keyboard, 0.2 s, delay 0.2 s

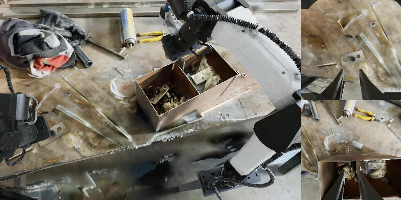R 86 470 408, -18 92 35, 89 0 46, 31. L -330 599 194, -17 90 40, 92 1 38, 36. Camera 700, 3 89 46, 100 -4 0

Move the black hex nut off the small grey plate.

R> a23 f12 w10 q2 L> d1 f18 w2 q1 x1
